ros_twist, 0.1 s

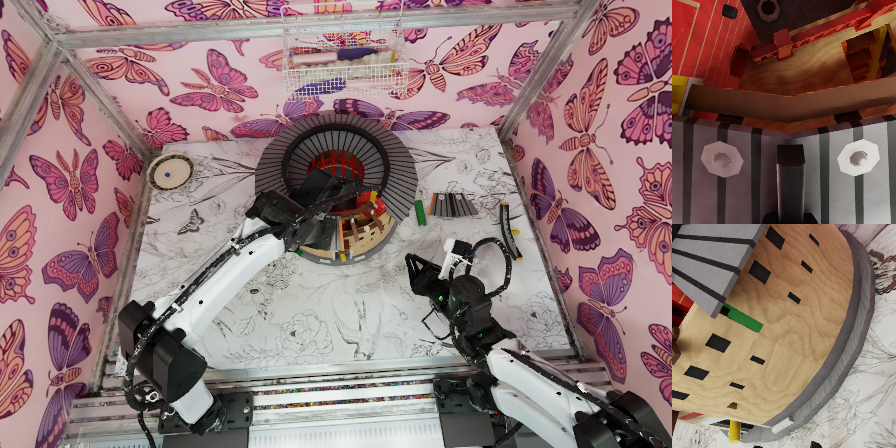R 287 -180 122, 86 38 -35, 3 -71 -70, 19. L 340 41 188, 34 -12 -93, -32 -95 1, 9. Camera 25 7 869, 44 -2 -90, -6 -100 -1

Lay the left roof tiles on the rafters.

right_twist: {linear: {x: 0.000, y: 0.000, z: 0.000}, angular: {x: 0.00, y: 0.00, z: 0.00}}
right_gripper: {position: 0.020}
left_twist: {linear: {x: 0.002, y: -0.001, z: -0.014}, angular: {x: 0.00, y: 0.00, z: 0.00}}
left_gripper: {position: 0.000}
